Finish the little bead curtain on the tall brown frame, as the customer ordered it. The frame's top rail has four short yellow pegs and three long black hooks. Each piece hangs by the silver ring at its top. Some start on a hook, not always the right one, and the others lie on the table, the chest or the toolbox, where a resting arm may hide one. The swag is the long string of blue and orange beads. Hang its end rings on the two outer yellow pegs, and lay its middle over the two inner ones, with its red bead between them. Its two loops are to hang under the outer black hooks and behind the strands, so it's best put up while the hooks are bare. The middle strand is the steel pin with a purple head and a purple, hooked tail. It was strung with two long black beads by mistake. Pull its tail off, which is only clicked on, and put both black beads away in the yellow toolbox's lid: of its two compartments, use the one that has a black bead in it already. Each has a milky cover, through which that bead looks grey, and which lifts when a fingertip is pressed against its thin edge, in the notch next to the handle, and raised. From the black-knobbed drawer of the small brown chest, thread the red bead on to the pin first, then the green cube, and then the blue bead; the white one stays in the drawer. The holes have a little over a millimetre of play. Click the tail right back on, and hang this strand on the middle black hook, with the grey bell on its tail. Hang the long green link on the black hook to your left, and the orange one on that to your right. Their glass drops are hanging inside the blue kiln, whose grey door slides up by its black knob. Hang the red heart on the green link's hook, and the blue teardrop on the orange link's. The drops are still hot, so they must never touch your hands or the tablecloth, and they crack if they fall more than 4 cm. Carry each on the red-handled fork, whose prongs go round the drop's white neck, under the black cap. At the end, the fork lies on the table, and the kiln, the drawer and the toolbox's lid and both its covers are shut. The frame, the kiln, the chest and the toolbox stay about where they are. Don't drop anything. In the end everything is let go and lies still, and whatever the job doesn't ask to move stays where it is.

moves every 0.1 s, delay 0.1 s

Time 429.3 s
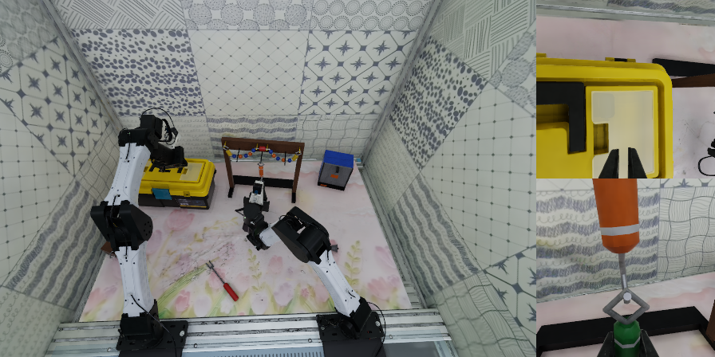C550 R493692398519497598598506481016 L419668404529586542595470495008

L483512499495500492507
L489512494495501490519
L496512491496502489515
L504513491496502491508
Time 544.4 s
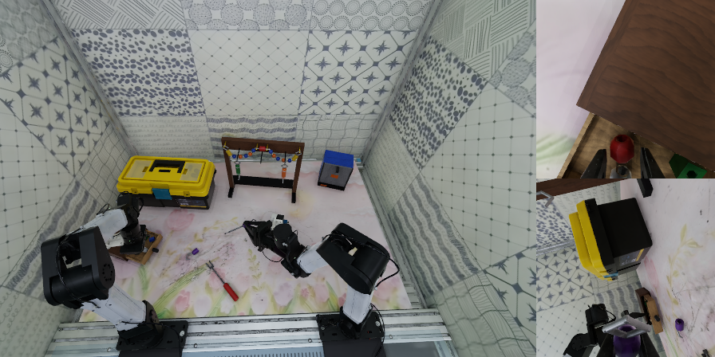C550 R479692353423520561502596471016 L378714337476597497482499598027

L500508500
L500507500
L501504500
L501502501
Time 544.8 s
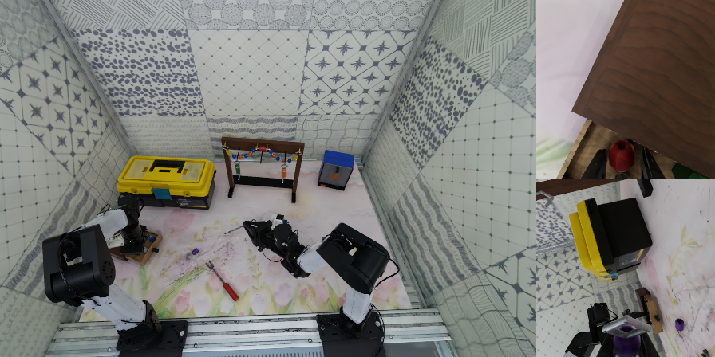C550 R479692353423520561502596471016 L378716337476597496481500598027

hold
L501501500500501500493
L501500500500501500493
L501500500500500500486
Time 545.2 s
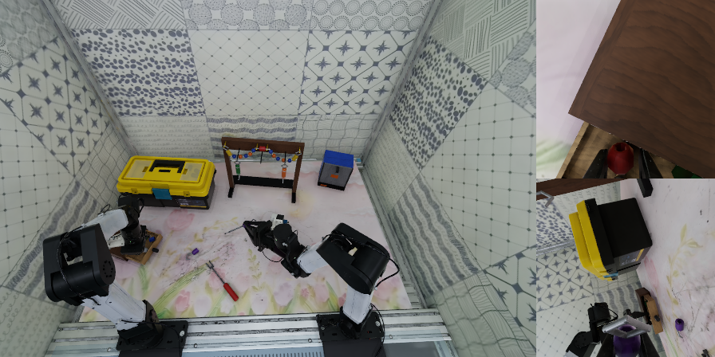C550 R479692353423520561502596471016 L378716337476597496482500598023

L501499500500500500488
L501499500500500500489
L500500500500500500493
L501500500500500500493
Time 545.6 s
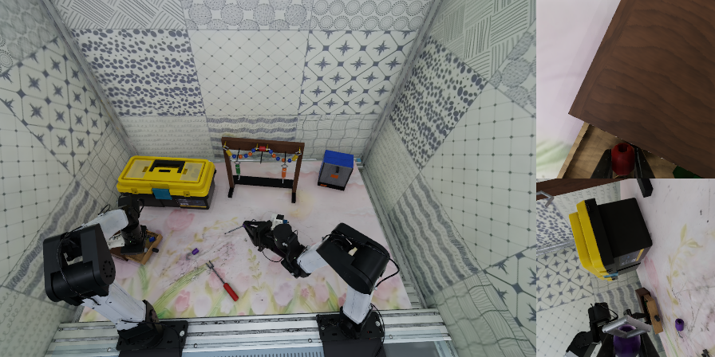C550 R479692353423520561502596471016 L378716337476597496482500598017

L501500500500500500493
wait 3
L500495500
L500490500
L500482500
L501474501
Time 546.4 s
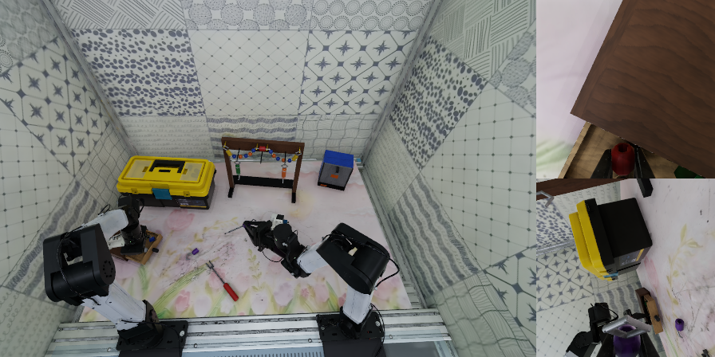C550 R479692353423520561501596471016 L378716336477597495482501598017

L504470503501504500490
L507470503502508500490
L514475501501515500490
L520479500500522500490
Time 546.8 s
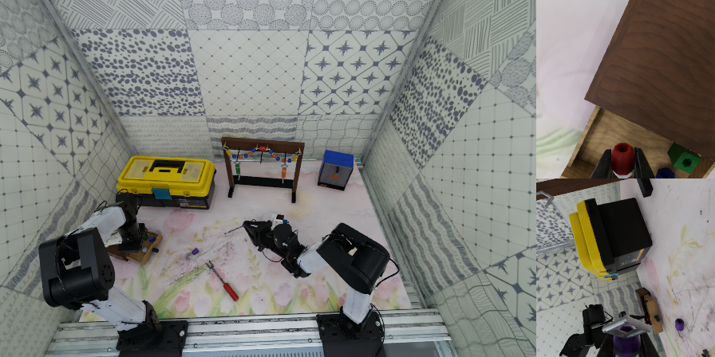C550 R479692353423520561501596471016 L379710336477597495485501599017

L523483500500525500490
L523487498499526500490
L522490496498526500490
L522490497498526500490
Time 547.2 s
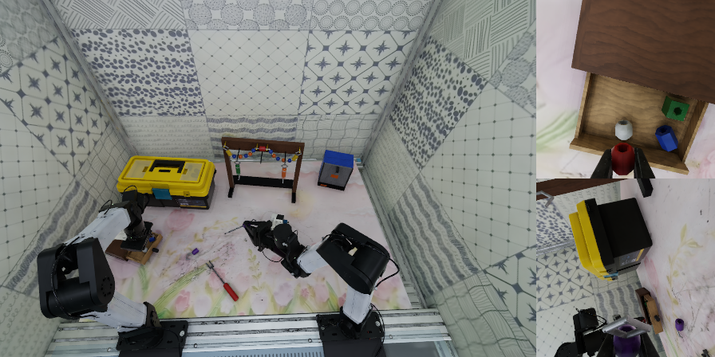C550 R479692353423520561501596471016 L386706337477597501509501600017

L522490498499527500490
L522489498499527500490
L522490497499527500490
L522490498499527500490
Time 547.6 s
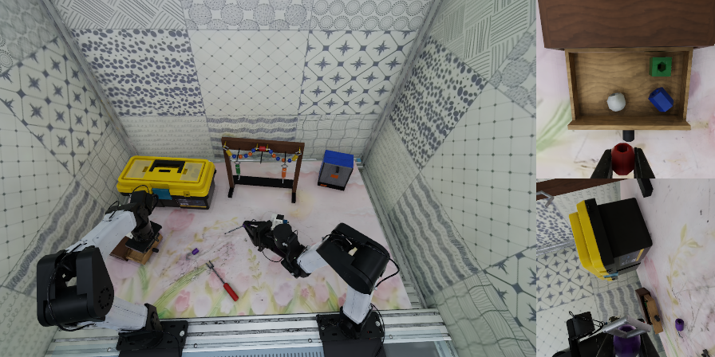C550 R479692353423520561501596471016 L393704337478597505534503594017

L523490497500527499490
L523490498500527499490
L523490498500527500490
L523490498500527500490
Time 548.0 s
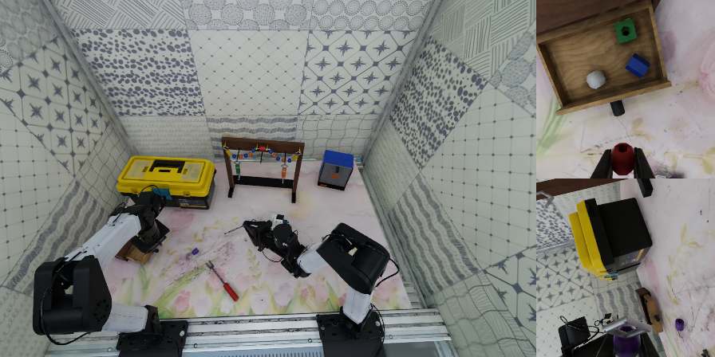C550 R479692353423520561501596471016 L400702337481598510557503582017

L523490498500527500490
L522490498500527500490
L522490498500527499490
L523490498500527499490
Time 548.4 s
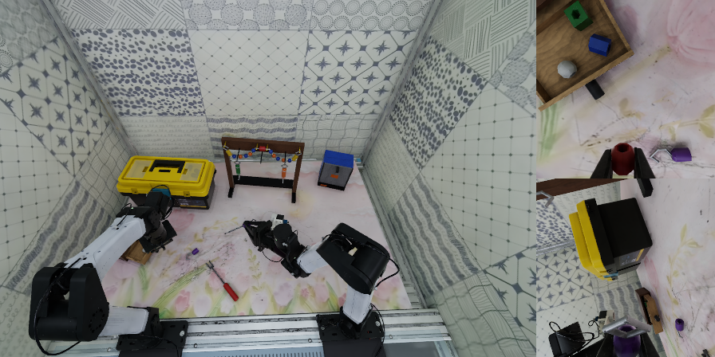C550 R479692353423520561501596471016 L407701337484598513577504564017

L523490498500527499490
L524489499500527499490
L524488500501527499490
L524487501501527499490
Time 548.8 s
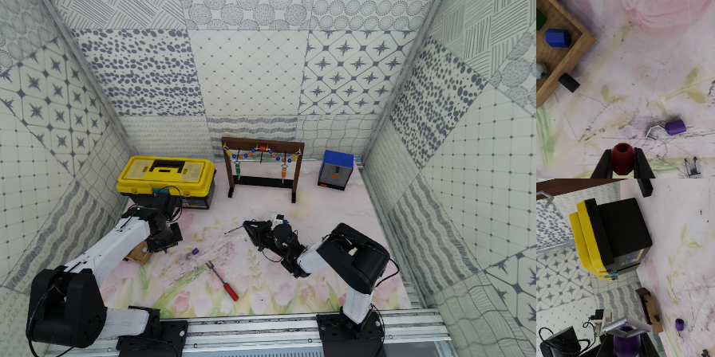C550 R479692353423520561501596471016 L414700336488598514591505541017

L524485503502527499490
L524483504503527498490
L525482505504527498490
L525483505503527498490
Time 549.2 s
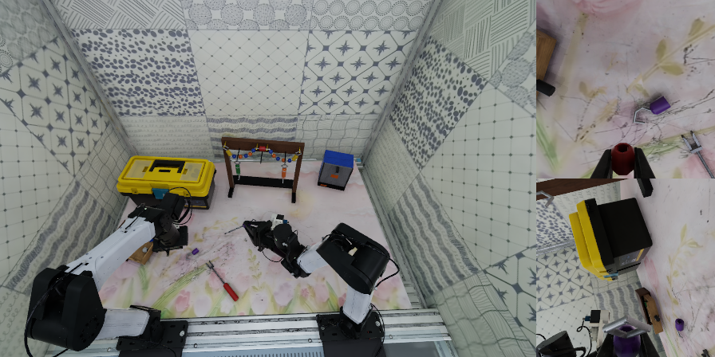C550 R479692353423520561501596471016 L421699335492599514599505516017

L526483505503527498490
L526483505503527497490
L526484504503527497490
L526486503502527498490
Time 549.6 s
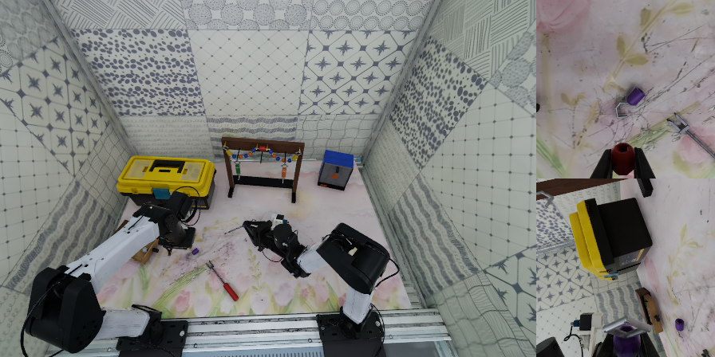C550 R479692353423520561501596471016 L429696335497599515599504490017

L526486503502527498490
L527487504501527498490
L527487503501527498490
L527487503501527497490
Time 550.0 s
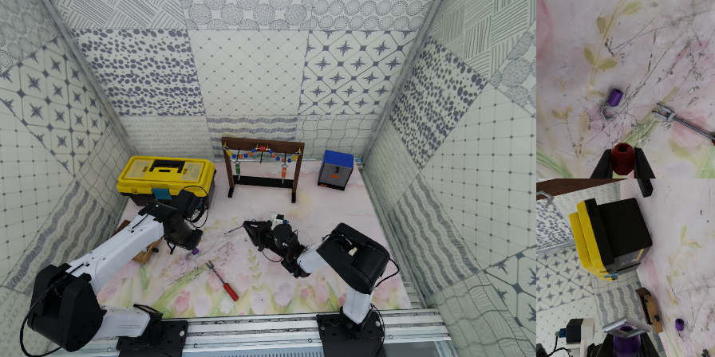C550 R479692353423520561501596471016 L436694335502599515593504465017

L527488502501527497490
L527488502501527497490
L528488502501528497490
L529487503501528497490
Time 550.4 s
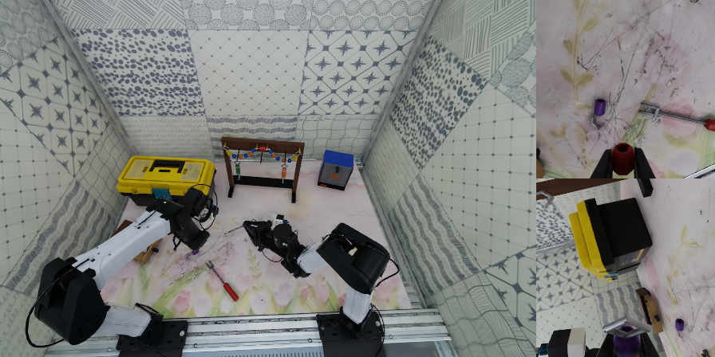C550 R479692353423520561501596471016 L443692335506599513581502442017

L529488504500527497490
L528489504500524497490
L521491503500517497490
L519493503501513497490
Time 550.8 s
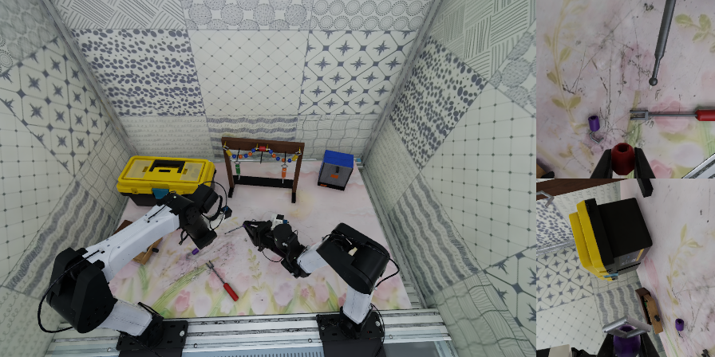C550 R479692353423520561501596471016 L450690335509599509565501424017

L517493505501510497490
L517493506501509497490
L516493507501506497490
L515494506501505497490
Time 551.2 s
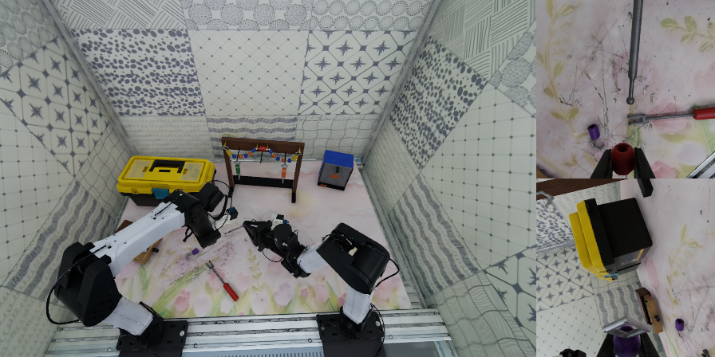C550 R479692353423520561501596471016 L453690336510599508558501418017

L515494506501504497490
L515494507501504497490
L515494508501503497490
L513494506501503497490
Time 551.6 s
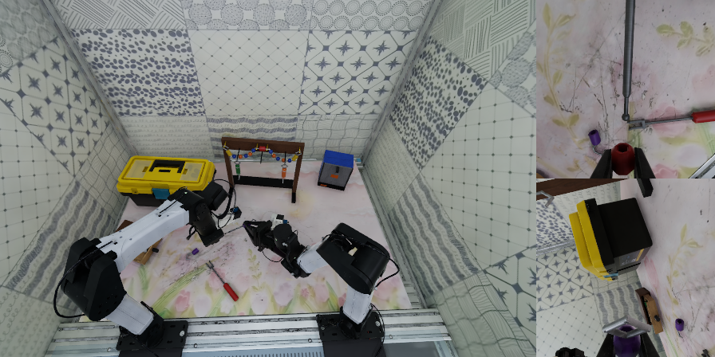C550 R479692353423520561501596471016 L455690337510599507555500417017

L510494504501502497490
L508494503501502497490
L508493503501502497490
L508493503501502497490
L508494503501501497490
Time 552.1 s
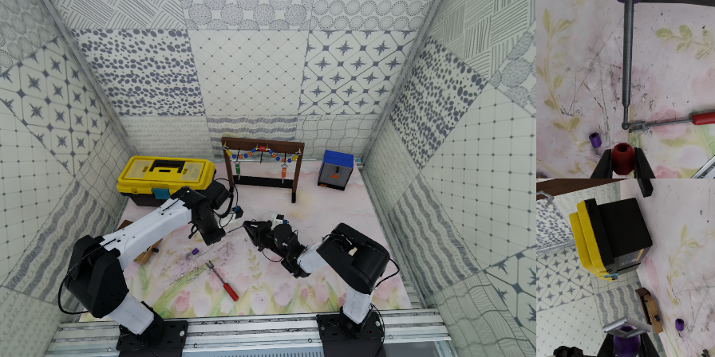C550 R479692353423520561501596471016 L457690338510599507554500416017

L507495503501501497490
L504497501
L503499501
L501499501
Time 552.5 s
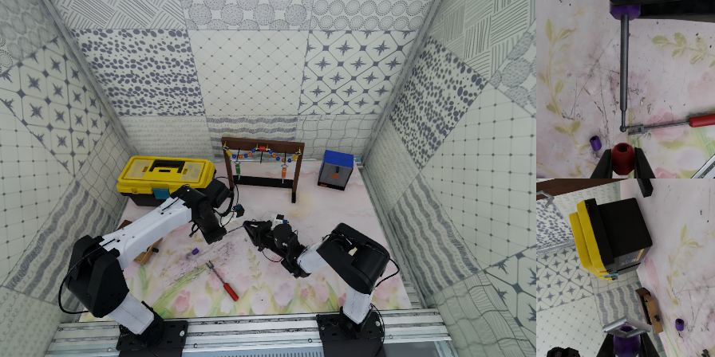C550 R479692353423520561501596471016 L458689339512599507554500416017

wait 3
L502500503
L504500504
L505501504501501500490
L506502503
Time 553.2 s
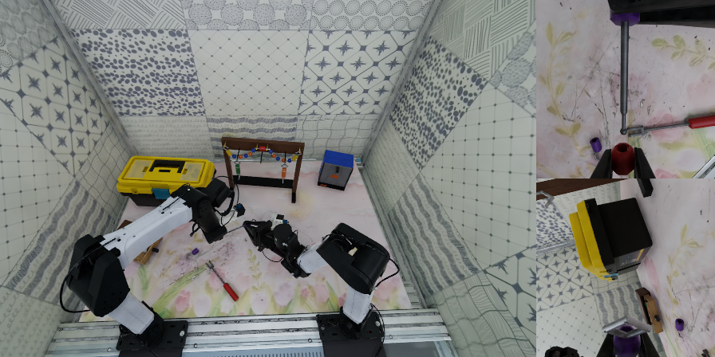C550 R479692353423520561501596471016 L459689339512599507553499415017

L505502503
L505501504
L504501504
L504501503500500500490
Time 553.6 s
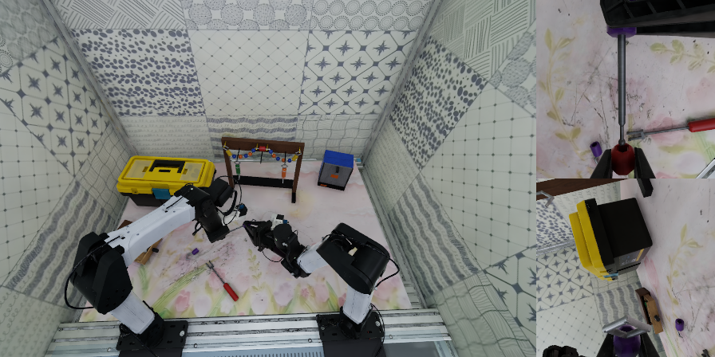C550 R479692353423520561501596471016 L460689340513599507552499415017

L504501503
L504500503500501500490
L505500503
L504500503
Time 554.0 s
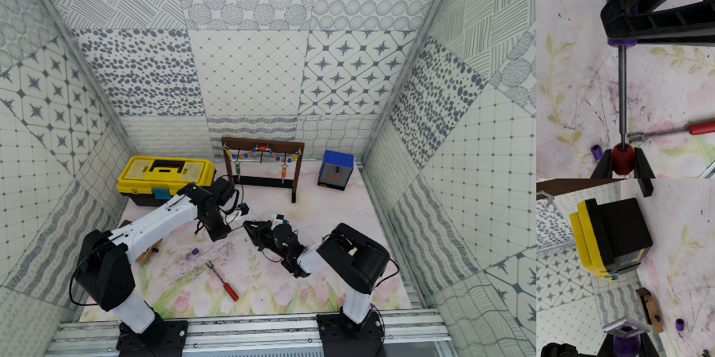C550 R479692353423520561501596471016 L462690341513599507552499414017

L503500502
L502500501
hold
hold
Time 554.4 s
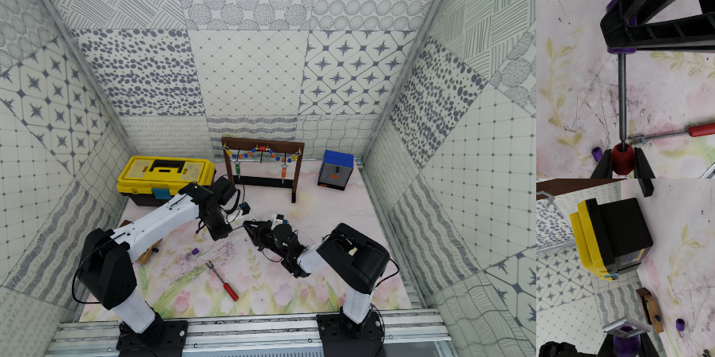C550 R479692353423520561501596471016 L463690341513599507551499414017

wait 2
L503500502
L506501503
L508501505
L508501505500499501490
L508501505
L507501504
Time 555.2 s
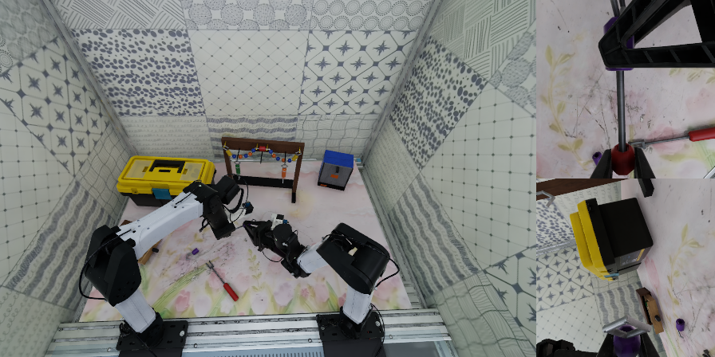C550 R479692353423519561501596471016 L466690343513599507550499413017

L504500503
L504500503
L505500504
L505500503
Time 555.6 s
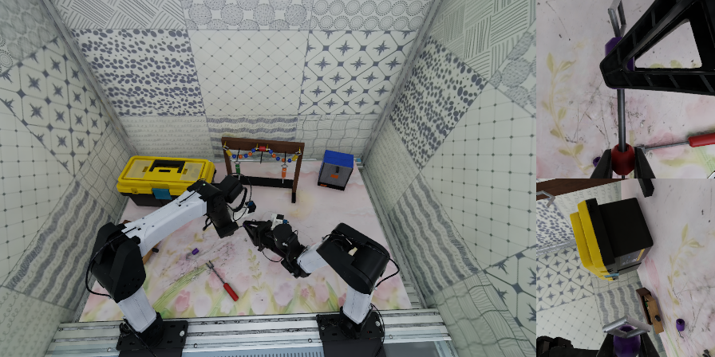C550 R479692353423519561501596471016 L467691344513599507550499414017

L502500502
hold
hold
hold
L499499500501498501514
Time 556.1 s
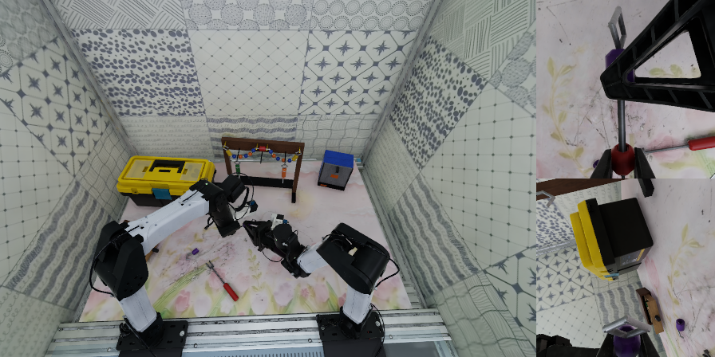C550 R479692353423519561501596471016 L468691345513599507550499414017

L499499500501498501511
L499499500501499501509
L498499501
L498499501
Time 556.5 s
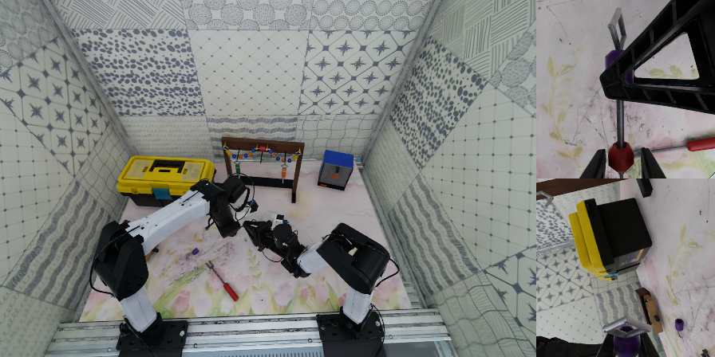C550 R479692353423520561502596470016 L469691345512599507551500414028

hold
L495485500500499500506
L492471499500498500506
L484466499500492500500
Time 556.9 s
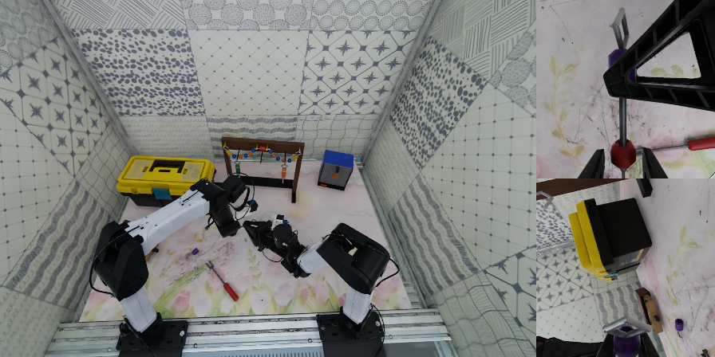C550 R479692353423520561502596470016 L468689345512599508552501414032

L475469497499486500500
L467478495497481501500
L465482497497479501500
L468487499498479501500
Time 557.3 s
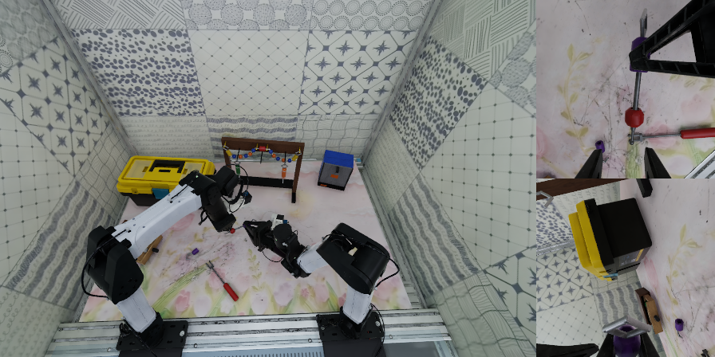C550 R479692353423520561502596470016 L463681345511599509562500421033

L469490499499479500500
L467493499499477500500
L464497499498475500500
L461503498497474501500
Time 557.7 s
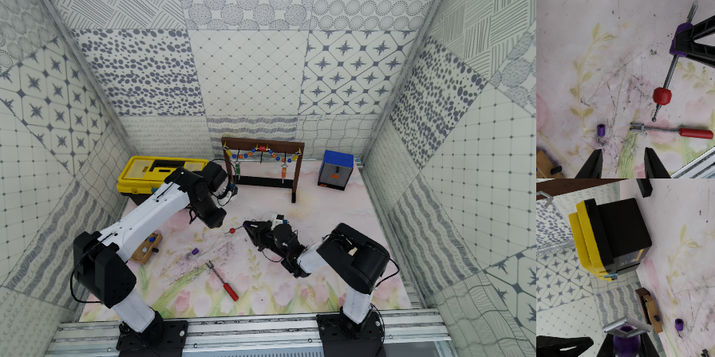C550 R479692353423520561502596470016 L455677347510599511577500436033

L461507498497474501500
L461509497497473501493
L461509499499473500493
L462509501500473500495
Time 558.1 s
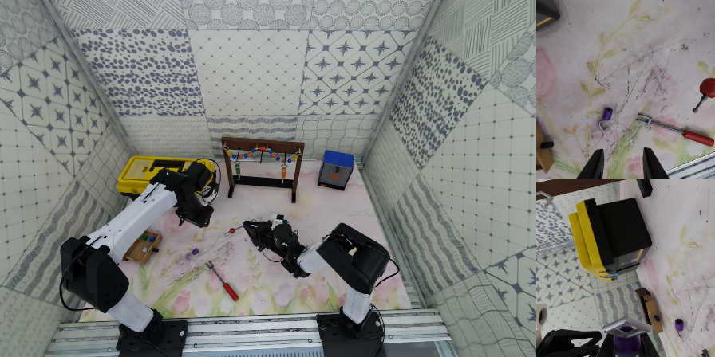C550 R479692353423520561502596470016 L444679346506599510591499459029

L463509502500473500500
L464509502500473500500
L464510502500473500500
L464510501500474500500
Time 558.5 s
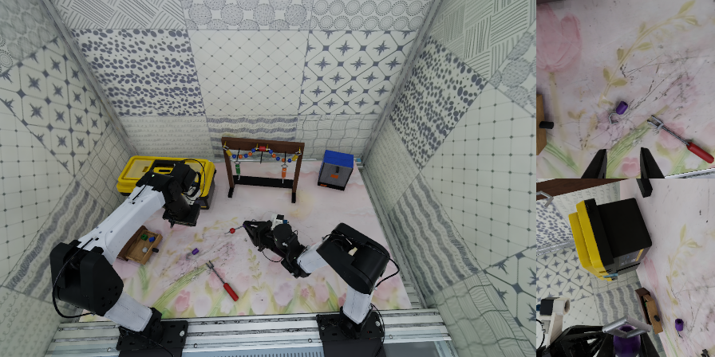C550 R479692353423520561502596470016 L432682347503599510599498485027

L464510501500474500500
L464510501500474500500
L464510501500474500500
L464510501500474500500
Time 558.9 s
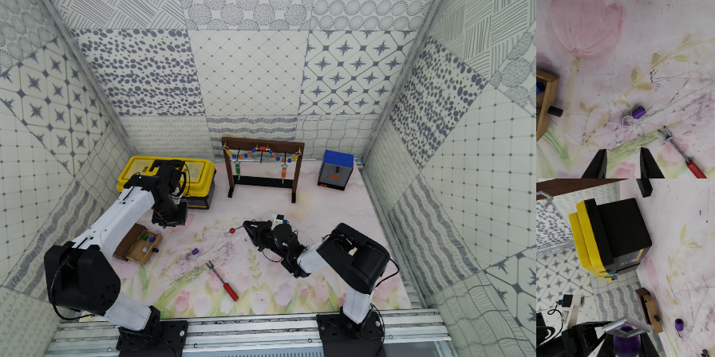C550 R479692353423520561502596470016 L421685348501599510599498512027

L464510500500474500500
L464512500500474501500
L464513499499473501500
L464515499499473501500
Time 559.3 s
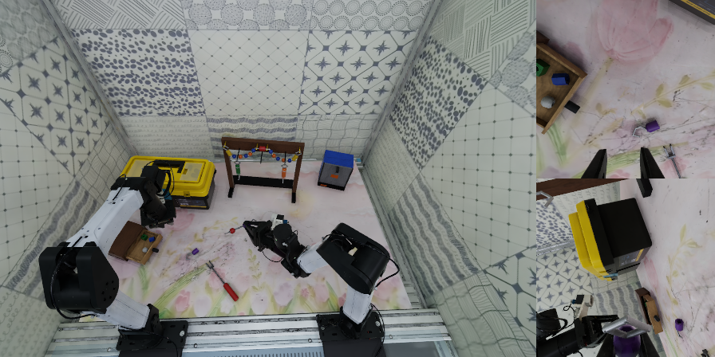C550 R479692353423520561502596470016 L410687349498599511592497538027

L464517499498473501500
L465521499497473500500
L466523499496473500500
L468524498496474500500
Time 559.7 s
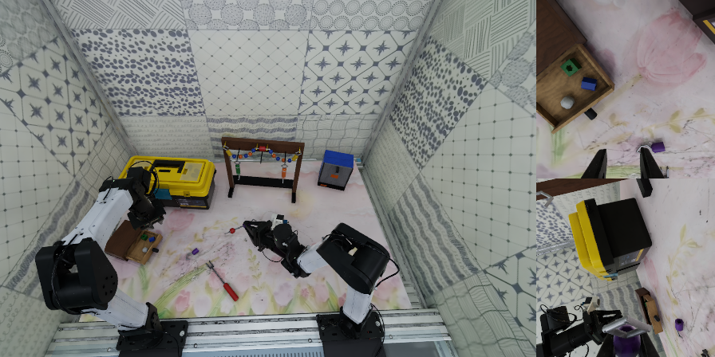C550 R479692353423520561502596470016 L399690350496599510578497562027

L470524498497475500500
L473524497497477500500
L475525497497478500500
L475528497497477500500
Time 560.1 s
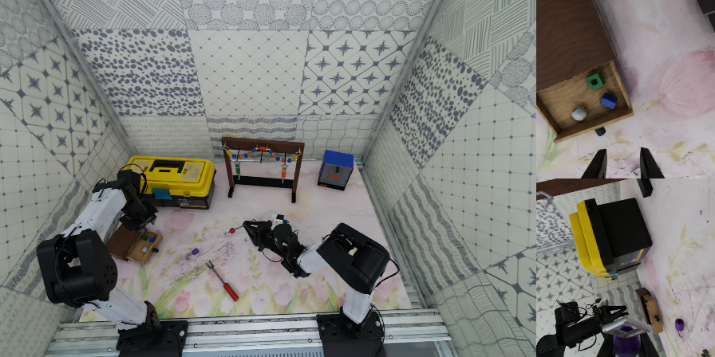C550 R479692353423520561502596471016 L391695351494599508561497579027

L476530496497477500500
L481525495497482501500
L484524495497484501500
L487522496497486501500
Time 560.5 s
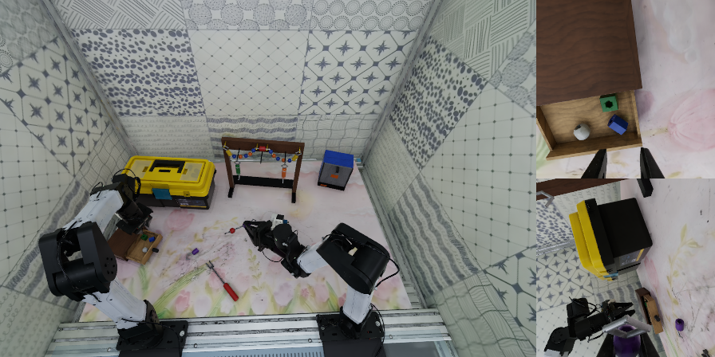C550 R479692353423520561501596471016 L385701351493600506544497590027

L487522494496487500500
L488521492496489500500
L490520492496492500500
L493519491497495501500
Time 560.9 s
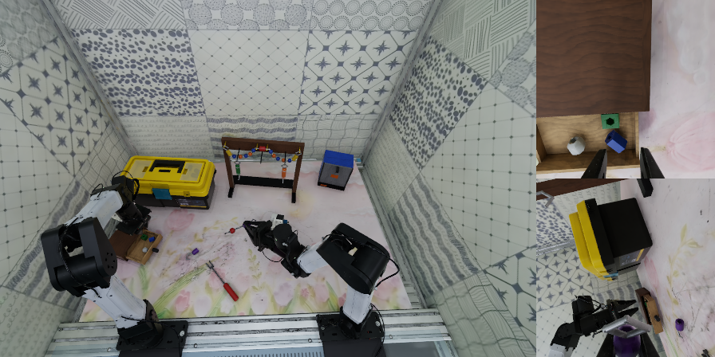C550 R479692353423520561501596471016 L382705352493600506534497594027

L495519492496497501500
L495519491496497501500
L495518492496498500500
L495516491496498500500
